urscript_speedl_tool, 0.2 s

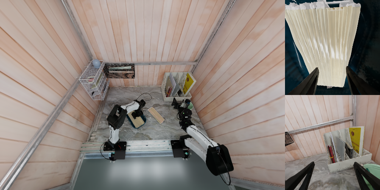R 351 635 450, 9 -5 100, 97 22 -7, 91. L -52 861 375, -6 100 -6, 83 9 55, 62. Camera 886, 1 78 62, 100 -1 0

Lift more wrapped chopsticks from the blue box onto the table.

speedl(in_tool([0.000, 0.000, 0.000, 0.00, 0.00, 0.00]), a=5) # right
rq_move(0) # right
speedl(in_tool([-0.004, -0.005, 0.063, 0.00, 0.00, 0.00]), a=5) # left
rq_move(83) # left
